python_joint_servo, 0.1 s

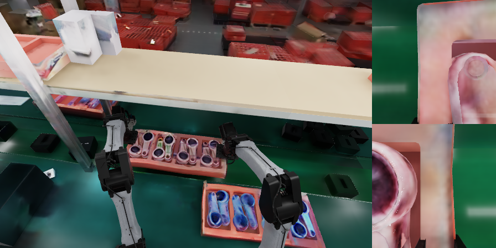R joints 19 112 93 -49 8 19, 445 -100 121, 41 -1 -91, -2 -100 0, 23. L joints 21 125 114 -61 8 21, 471 387 121, 33 -2 -94, -3 -100 1, 23. Camera -96 68 871, 70 4 -71, 9 -99 3
right.servo_j([0.338, 1.950, 1.622, -0.847, 0.145, 0.325])
right.gripper.move(0.023)
left.servo_j([0.369, 2.175, 1.986, -1.073, 0.147, 0.373])
left.gripper.move(0.023)

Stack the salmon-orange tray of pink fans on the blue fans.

right.servo_j([0.278, 1.865, 1.501, -0.796, 0.121, 0.271])
right.gripper.move(0.000)
left.servo_j([0.322, 2.069, 1.800, -0.961, 0.148, 0.322])
left.gripper.move(0.000)
